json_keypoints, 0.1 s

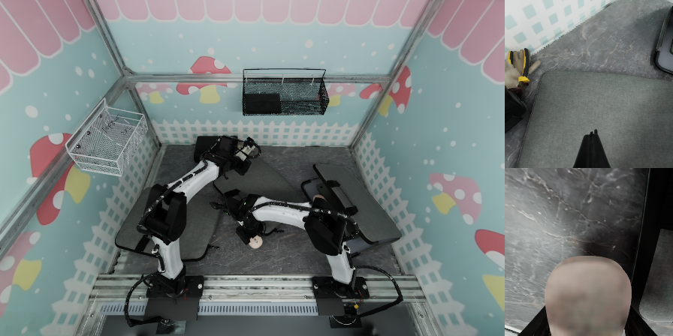R 182 28 44, -2 -3 -100, 65 -76 1, 58. L 458 44 184, 54 -53 -66, -70 -71 0, 0. Camera -141 42 896, 63 -2 -78, 0 -100 2
{"right": {"points": [184.1, 31.2, 164.3, 156.6, 57.6, 44.0, 207.3, -1.6, 44.7]}, "left": {"points": [393.6, 107.8, 262.8, 451.1, 37.0, 184.2, 465.1, 51.3, 184.1]}}

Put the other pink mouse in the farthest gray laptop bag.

{"right": {"points": [182.2, -30.4, 196.8, 167.6, -15.2, 73.2, 208.9, -74.7, 82.5]}, "left": {"points": [393.5, 107.8, 262.8, 451.0, 37.0, 184.2, 465.0, 51.3, 184.1]}}
